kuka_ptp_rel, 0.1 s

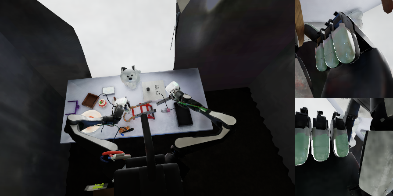R joints -22 -37 43 -61 -18 -8, 428 -235 153, -7 26 -96, -95 -30 -1, 20, tips 30 88 67, 35 44 75, 15 70 -3, 30 67 -19, 44 66 -31. L joints 39 -62 43 -73 -53 95, 402 101 65, 2 -50 -86, 99 13 -5, 11, tips 9 -91 84, 7 -54 87, 16 -80 19, 36 -79 13, 54 -79 7. Camera -182 -5 1281, 48 -3 -88, -9 -100 -1

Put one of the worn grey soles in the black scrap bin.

R: PTP_REL {A1 -4.55, A2 0.26, A3 3.40, A4 -2.93, A5 10.20, A6 -0.27}
R: GRIP(0.0)
L: GRIP(0.0)
